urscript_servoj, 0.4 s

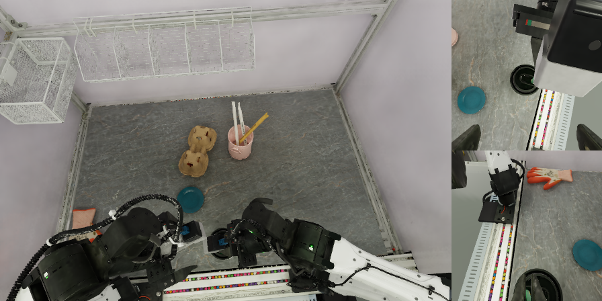R joints 60 63 57 -34 -26 -21, 100 13 245, -4 82 -58, 100 6 0, 6. L joints -56 63 86 -77 13 13, 105 79 315, 12 -59 -80, -96 -26 6, 90. Camera 54 -17 895, 43 -2 -90, -9 -100 -2
servoj([1.0460, 1.1071, 0.9939, -0.5913, -0.4524, -0.3742]) # right
rq_move(239) # right
servoj([-0.9806, 1.0979, 1.4970, -1.3448, 0.2283, 0.2277]) # left
rq_move(4) # left

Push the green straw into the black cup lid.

servoj([1.0403, 1.0830, 0.9338, -0.5454, -0.4709, -0.3901]) # right
rq_move(241) # right
